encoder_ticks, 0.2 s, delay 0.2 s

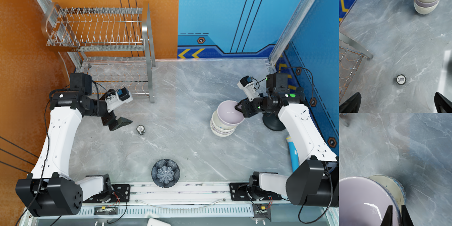R joints -4 73 60 -48 -26 -24, 306 -250 171, 46 39 -79, 49 -86 -14, 11. L joints 2 70 69 -66 39 66, 259 206 225, 32 -63 -71, -93 -33 -13, 94. Camera -134 35 862, 51 0 -86, -1 -100 -1
2006,2873,2726,1499,1755,1777,11,2067,2842,2828,1299,2495,2802,94

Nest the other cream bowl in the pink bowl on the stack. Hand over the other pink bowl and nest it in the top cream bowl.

2016,2913,2635,1633,1749,1798,0,2067,2842,2829,1299,2495,2802,95
